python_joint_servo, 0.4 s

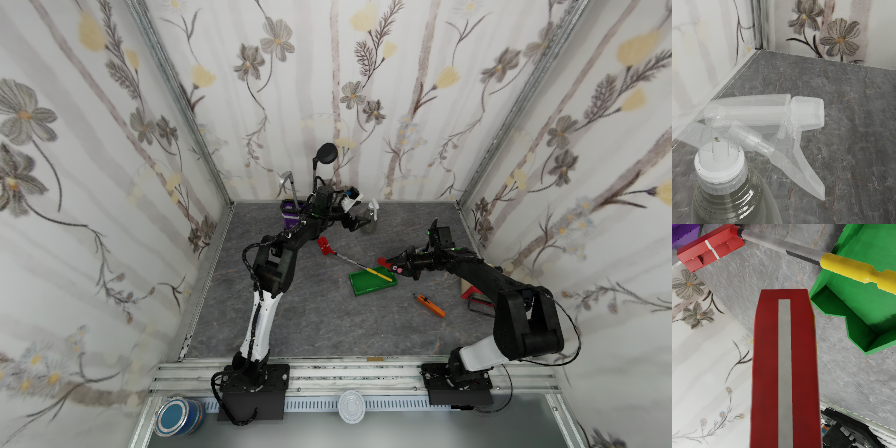R joints 7 88 54 -26 -54 68, 311 -127 150, 18 84 -52, -62 -31 -72, 27. L joints -23 134 106 7 48 16, 527 -45 182, 28 -92 -27, -96 -29 -1, 96. Camera -112 73 897, 63 -2 -78, -1 -100 1
right.servo_j([0.122, 1.528, 0.944, -0.455, -0.937, 1.183])
right.gripper.move(0.027)
left.servo_j([-0.393, 2.347, 1.849, 0.122, 0.843, 0.274])
left.gripper.move(0.096)

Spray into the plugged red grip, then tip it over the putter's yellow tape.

right.servo_j([0.175, 1.764, 1.314, -0.999, -0.834, 1.203])
right.gripper.move(0.000)
left.servo_j([-0.392, 2.352, 1.851, 0.108, 0.842, 0.280])
left.gripper.move(0.097)
